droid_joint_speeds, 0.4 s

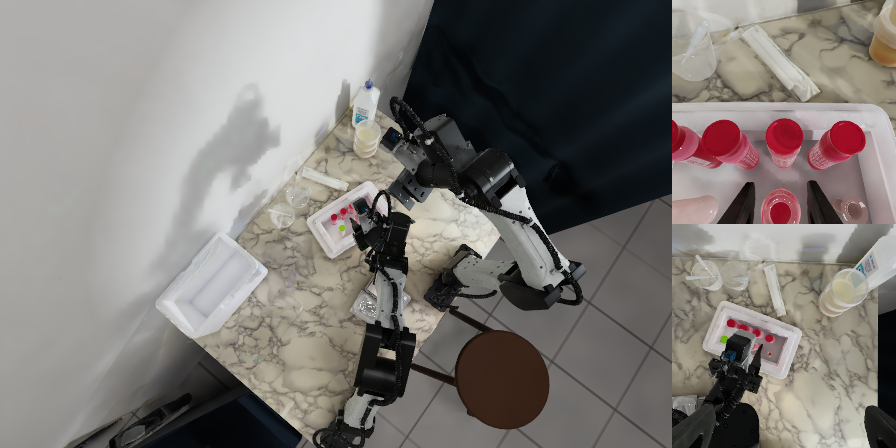R joints -12 76 99 -84 -5 -12, 273 -270 319, 50 0 -87, 3 -100 2, 94. L joints -64 123 77 -2 -35 -32, 314 -192 52, 75 -24 -61, -31 -95 -1, 33. Camera 214 39 1088, 13 -17 -98, -78 -62 0

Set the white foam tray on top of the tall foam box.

[-0.01, -0.05, -0.09, 0.08, 0.00, 0.02, 0.00, 0.02, -0.19, 0.09, -0.34, 0.03, 0.01, 0.64]
